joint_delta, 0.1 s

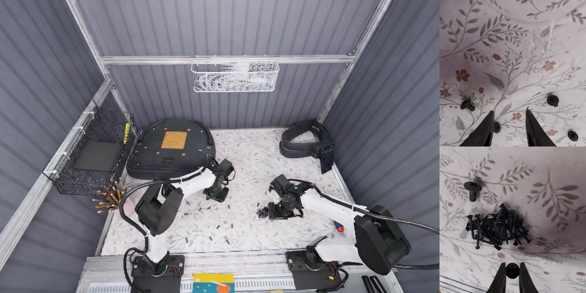R joints 27 76 38 -46 -12 23, 167 -175 26, -2 24 -97, 9 -97 -24, 14. L joints -41 107 72 -51 3 -15, 260 67 35, 4 -8 -100, -45 -89 6, 33. Camera -126 63 881, 64 -1 -77, -3 -100 -1

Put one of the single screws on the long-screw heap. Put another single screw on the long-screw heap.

R504499499514491510515 L547443436542469581501
